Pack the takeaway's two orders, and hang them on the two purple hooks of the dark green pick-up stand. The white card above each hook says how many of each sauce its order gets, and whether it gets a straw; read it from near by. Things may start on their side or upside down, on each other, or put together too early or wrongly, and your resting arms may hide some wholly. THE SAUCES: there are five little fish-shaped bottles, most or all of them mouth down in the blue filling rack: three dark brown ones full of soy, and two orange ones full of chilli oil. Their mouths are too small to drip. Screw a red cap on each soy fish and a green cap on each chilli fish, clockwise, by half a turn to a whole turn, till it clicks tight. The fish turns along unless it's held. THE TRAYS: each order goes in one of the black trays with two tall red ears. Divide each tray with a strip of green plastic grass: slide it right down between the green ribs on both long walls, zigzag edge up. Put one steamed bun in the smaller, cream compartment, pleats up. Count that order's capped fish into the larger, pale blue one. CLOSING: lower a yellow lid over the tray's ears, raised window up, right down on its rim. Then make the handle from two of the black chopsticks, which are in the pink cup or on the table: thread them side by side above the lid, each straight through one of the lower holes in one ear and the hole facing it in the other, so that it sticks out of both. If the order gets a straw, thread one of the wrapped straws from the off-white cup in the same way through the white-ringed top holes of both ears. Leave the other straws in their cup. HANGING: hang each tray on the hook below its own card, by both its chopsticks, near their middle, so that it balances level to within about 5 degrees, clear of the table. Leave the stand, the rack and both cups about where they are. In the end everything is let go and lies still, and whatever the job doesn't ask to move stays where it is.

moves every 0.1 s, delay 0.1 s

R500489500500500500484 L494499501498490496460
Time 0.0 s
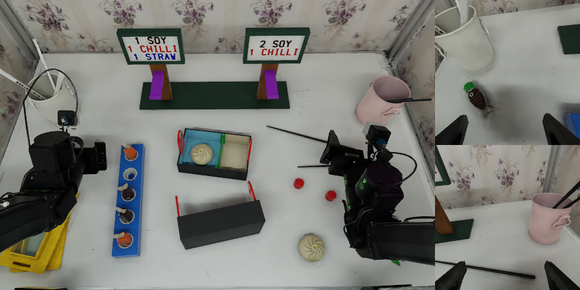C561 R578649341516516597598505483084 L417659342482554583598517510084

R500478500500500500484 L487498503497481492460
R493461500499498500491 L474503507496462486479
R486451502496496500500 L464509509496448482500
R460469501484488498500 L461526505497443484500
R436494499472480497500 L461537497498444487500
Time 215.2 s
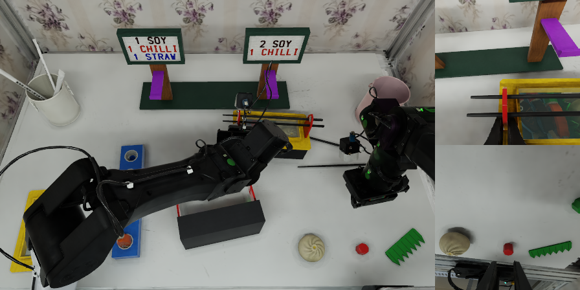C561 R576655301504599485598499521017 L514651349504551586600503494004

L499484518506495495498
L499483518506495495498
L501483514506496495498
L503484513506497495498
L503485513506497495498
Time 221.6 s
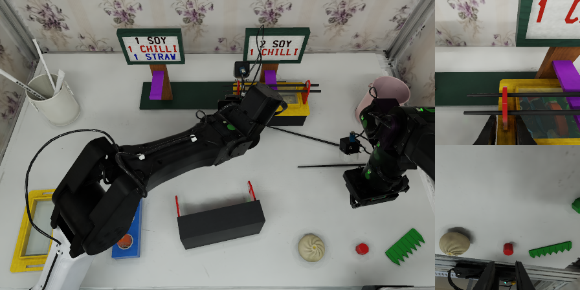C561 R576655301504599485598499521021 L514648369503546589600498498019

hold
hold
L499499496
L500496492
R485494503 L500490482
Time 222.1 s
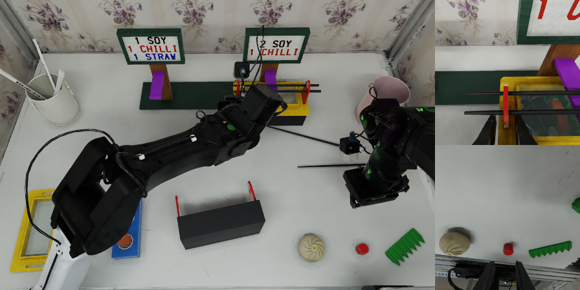C561 R576655301504599485598499521021 L514649369502547588600499498020

R471487505 L500484472
R444484510 L494476459
R424483515500501501500 L492468448500500500500
R412491515498504502500 L470473442497502502500
R409497514497507502500 L450480441493503504500
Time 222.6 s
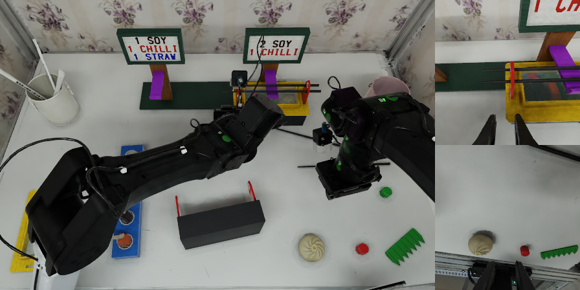C561 R554650306505599488596498528021 L511642354504550587600500495020

R410501513497509501500 L433491440490504507500
R410503513497508500500 L429495443488505507500
R428504510497508500500 L428500443486507508500
R447505507497507500500 L429503442485508509500
R474503501497507499500 L430505441484509510500
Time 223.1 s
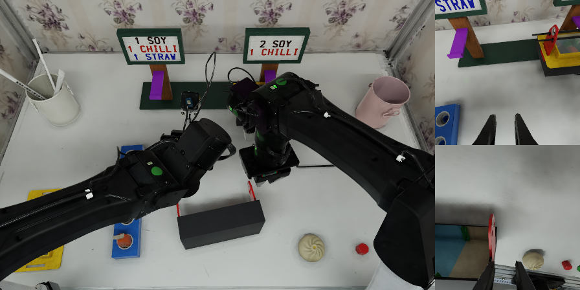C561 R521651312503599487597501526021 L481637331505561579599505490020

R489502499498505498500 L430507439483510511500
R497502499498504498500 L431508446480513510500
R497502499 L433509453477516509500
R496502500 L441509469472522506500
R496502500 L451511479468528503500
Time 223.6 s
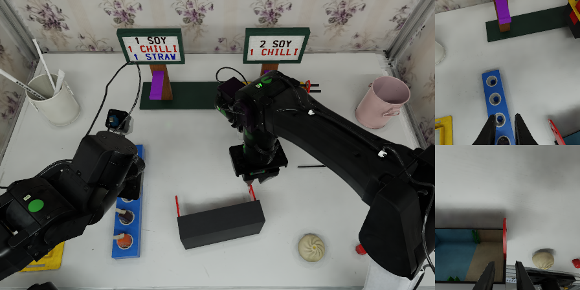C561 R519651312503599486598500520021 L447633315507577563598508480020

R496503500 L472509486471528500500
R498503499 L491503489478528497500
R499501500 L508506487485524497500
L511503488491517497500
L509502492495511498500
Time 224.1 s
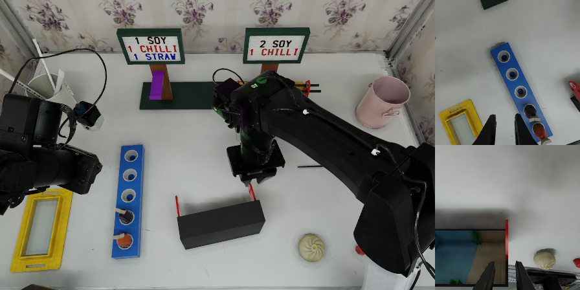C561 R519651312504599485598499520021 L440635313518589542592501461020

L507500496497507498500
L505500499499504499500
L504499500499503499500
L503499501
L502499501
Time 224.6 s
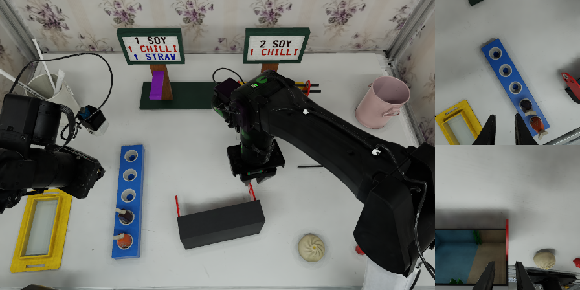C561 R519651312504599485598499520021 L441635312521590539590498455020

hold
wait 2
R500506499
R501511498
R501518497
R501522496
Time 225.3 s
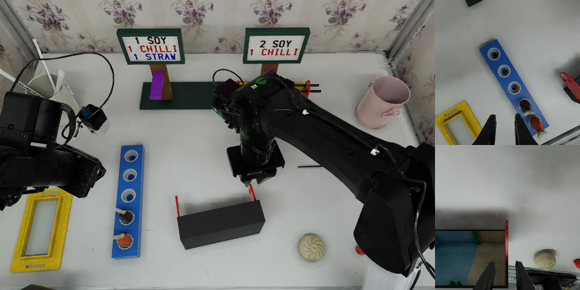C561 R519654311505599484598499520021 L441635312521590539589498455020

R500521497
R498514499
R497511501502500502500
R496509501502500502500
R498510499
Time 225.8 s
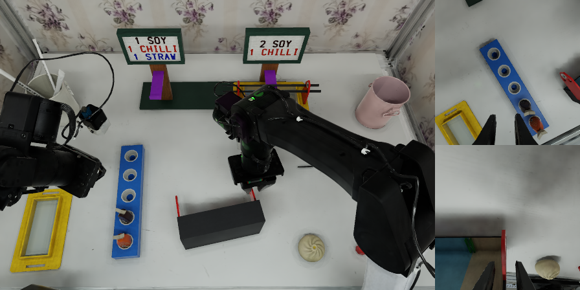C561 R520659311505599484598498520021 L441635312521590539589498455020

R498511498
R499510498
R498509498
R498510498
R498508498
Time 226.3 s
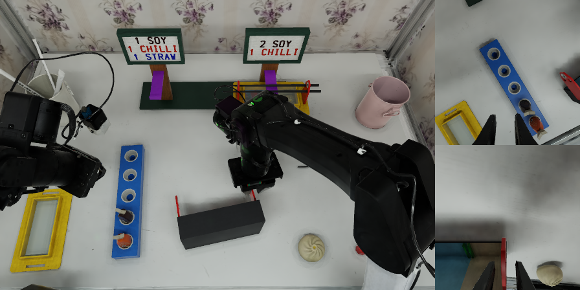C561 R520663310505599484598499520021 L441635312521590539589498455020

R498505498
R499504498
R499503498
R500503498
R500503498
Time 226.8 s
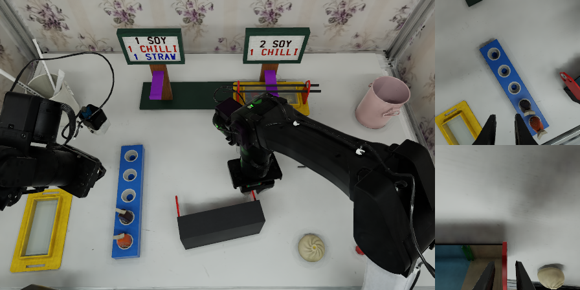C561 R519663310504599484598499520021 L441635312521590539589498455020

R499502498
hold
hold
hold
hold
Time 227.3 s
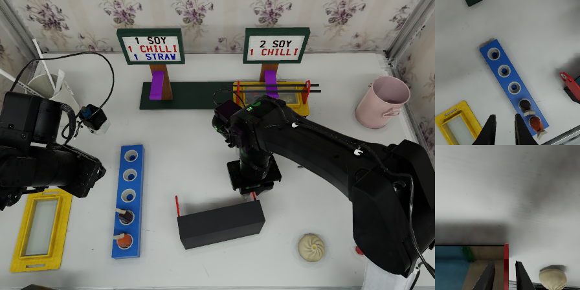C561 R519664310504599484598499520021 L441635312521590539589498455020

hold
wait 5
R501499500501500501478
R501499500501500501478
R500498501501500501493
R500498502
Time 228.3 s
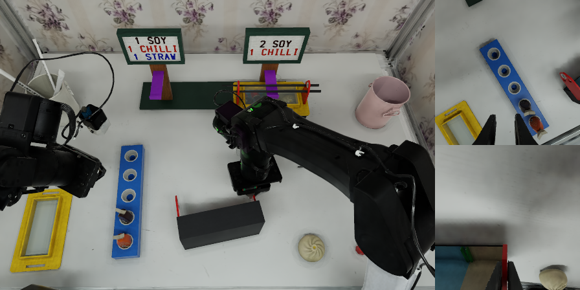C561 R519664309504599484598499520004 L441635312521590539589498455020

R499498502
R499498502
R500491501
R500485501
R500473502502500500497
R500463502503501500497
R502461504511502500497
R504464505517503500497
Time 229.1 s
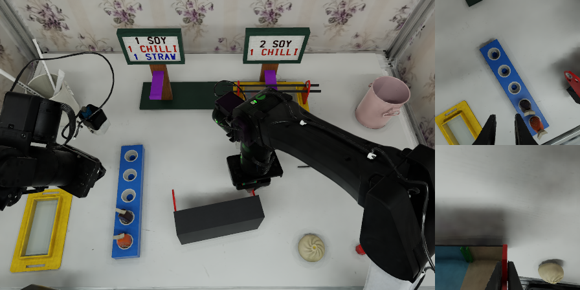C561 R518655311501599490598501520004 L441635312521590539589498455020

R504470508526505499497
R503477513532506500497
R501482519536508500497
R499481527540509502497
R496479532542510503497
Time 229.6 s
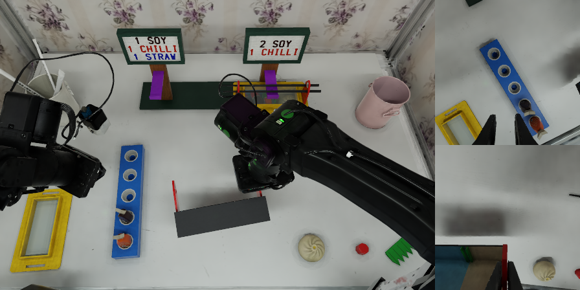C561 R520645311501597525599495516004 L441635312521590539589498455020

R496477534543511504497
R495478535543511504497
R495479535543511505497
R495483535542511506497
R494484535542510507497
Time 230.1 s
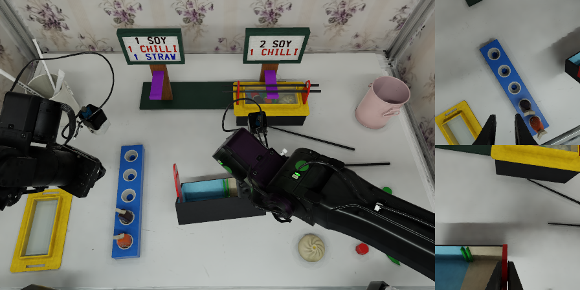C561 R521642317503577564599491507004 L441635312521590539589498455020

R493485534541510508497
R492484533541509508497
R491482532541509508497
R492480531541509509497
R492485528537508509497
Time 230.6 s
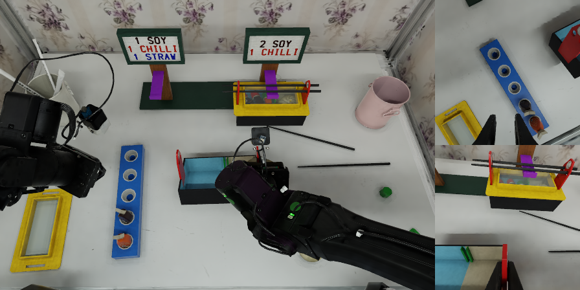C561 R521645325506545589600492497004 L441635312521590539589498455020

R493490523533508509497
R493496517526506509497
R494501512520505509497
R496505508515504509497
R497509506511504508497
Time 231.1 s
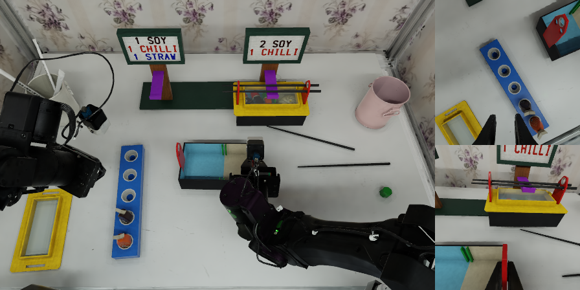C561 R520652330508524597600494493004 L441635312521590539589498455020

R498510504509503507497
R498511503507503507497
R499507501506503506497
R500506501505503504497
R501504500504502503497
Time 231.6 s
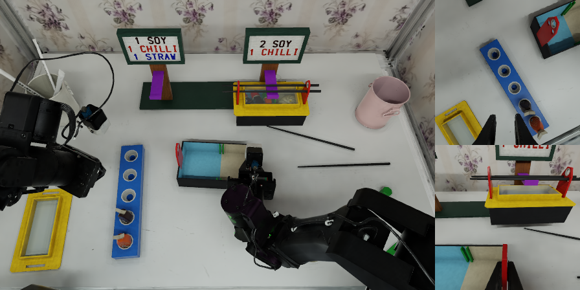C561 R519657332508519598600499492004 L441635312521590539589498455020

R502503500503502502497
R502501499503502502497
R502501499503502501497
R502501499503502501497
R502501500502502502497
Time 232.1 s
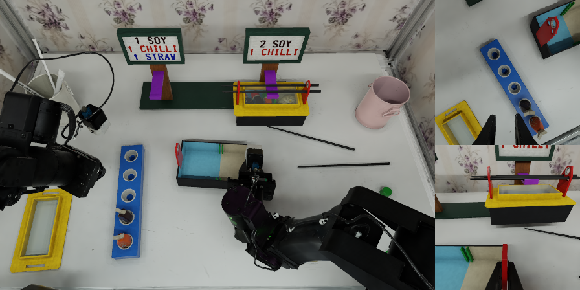C561 R519657331508518598600499492004 L441635312521590539589498455020

R501501500502502502497
hold
hold
hold
hold
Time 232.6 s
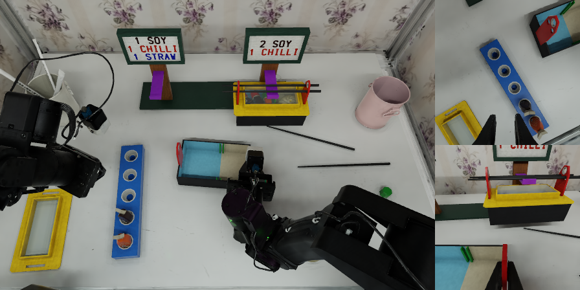C561 R519657331510517598599500490004 L441635312521590539589498455020

hold
hold
hold
R500500500500500500519
R500500500500500500519
R500500500500500500514
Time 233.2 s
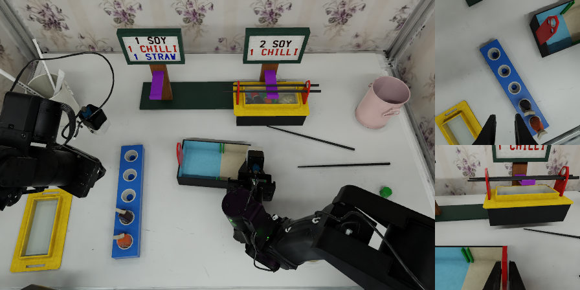C561 R519657332510516598599501490021 L441635312521590539589498455020

hold
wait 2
R500500492 L513495503499500500500
R499499484 L526490506498499500500
R499497469 L551481512494498499500
R499492459 L566478514491497499500
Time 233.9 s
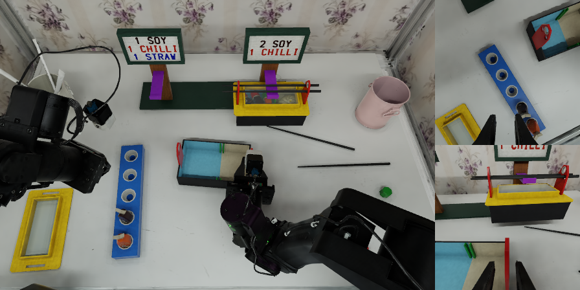C561 R518658327508517598600500491021 L449630315522589539588498453020

R509487456498504499500 L568479514489494500500
R520487458495508497500 L561482510489492501500
R552494463486516491500 L537491503490491502500
R576502465477522486500 L519498498491492502500
R597508463468527485500 L502505493492494503500
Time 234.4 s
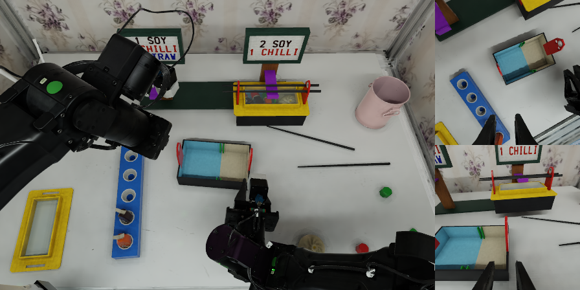C561 R520652312512523597599503487021 L475620321525591532588492454020

R615509455460531486500 L497507494494495504500
R630506447454536493500 L497508495496497503500
R642504440449540499500 L497508496496498503500
R650503434446545507500 L498508497497499503500
R647504428446545514500 L498508497497499503500
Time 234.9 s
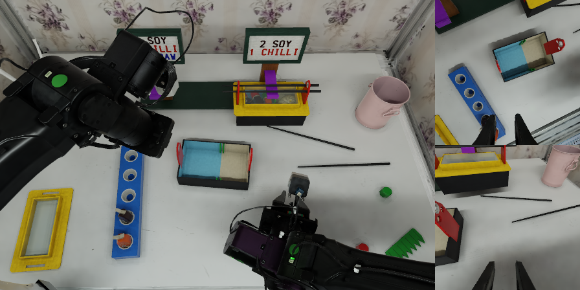C561 R550653304536554576592496460021 L474620320523593530590492458020

R631508423451541521500 L499507498498500502500
R604516424456531525500 L499505498
R573530434464518527500 L500504499
R548537449474508530500 L500503498
R514542474486492525500 L500503498
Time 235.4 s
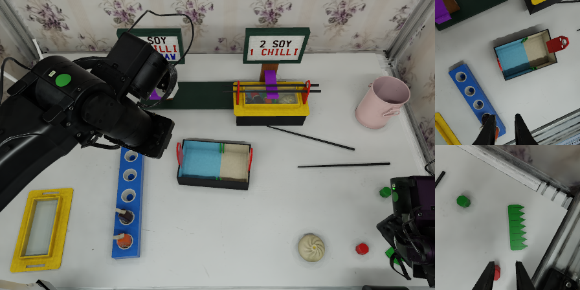C561 R600656278542590515543495410021 L474621320521593530591492459020

R494543497496483517500 L500503499
R486529509501480509500 L499503499
R491513509503487505500
R497500509503493502500
R497499505502496502500
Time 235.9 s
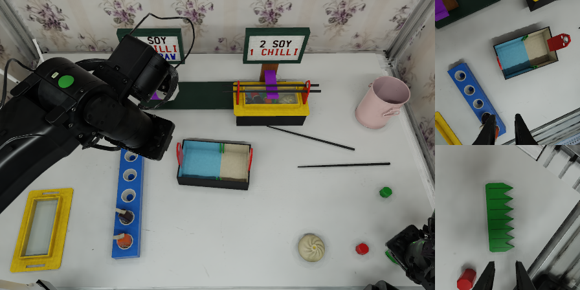C561 R599667277528595515554498416021 L474622320521594528591493458020

R496499502501497502500
R496499500
R497499500
R498499499
R498499499
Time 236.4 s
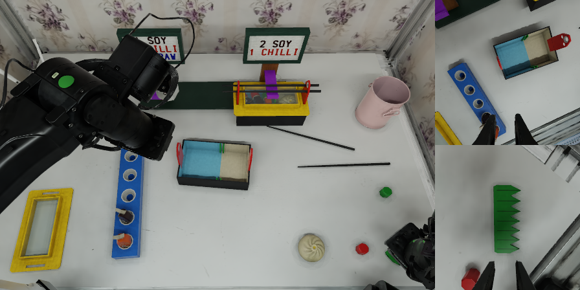C561 R598667277526595517557499418021 L474622320521594528591493458020

R499499498
R499499498
hold
hold
hold
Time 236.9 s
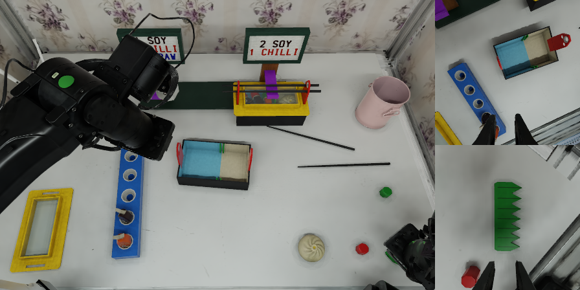C561 R598667277525595517557499418021 L474622320521594528591493458020

hold
R501499501
hold
R503502502500501499530
R504504503501501499530
R506511505501501499516
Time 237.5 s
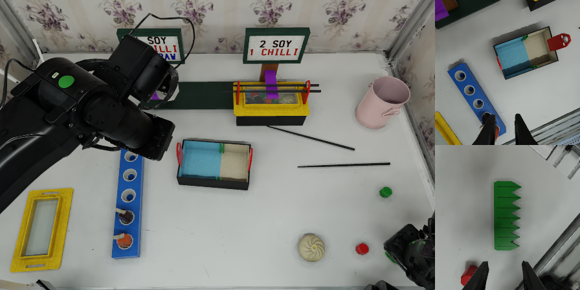C561 R598667277525595517557499418050 L474622320521594529591493458020

R508516506
R506517504
R505517503
R504515504
R504516503
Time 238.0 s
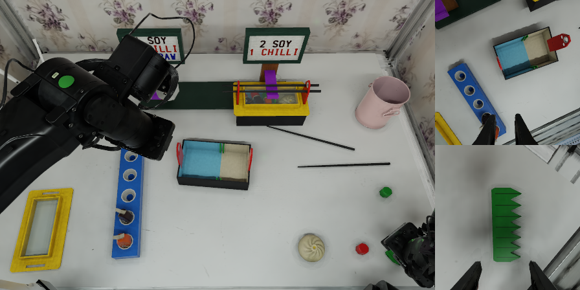C561 R600671279526595517555500417050 L474622320521594529591493458020

R503516503
R503514503
R502514502
R502514502
R501512501
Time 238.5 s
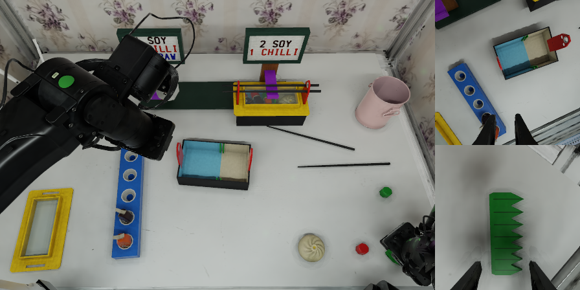C561 R601674279526595517555499417050 L474622320521594529591493458020

R500510501
R499507500
R498507499
R498507498
R498507498
